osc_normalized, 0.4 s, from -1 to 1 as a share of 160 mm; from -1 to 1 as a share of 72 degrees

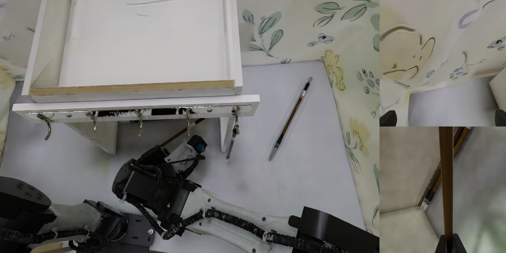R 192 144 85, 68 34 -66, -42 -56 -72, 7. L 269 508 315, 84 2 -55, 1 -100 -3, 94. Camera 53 -1 721, 31 11 -94, 15 -99 -7

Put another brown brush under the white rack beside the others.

[0.104, -0.023, -0.220, 0.090, -0.016, -0.069, 0.99, 0.000, 0.000, 0.000, 0.000, 0.000, 0.000, -1.00]
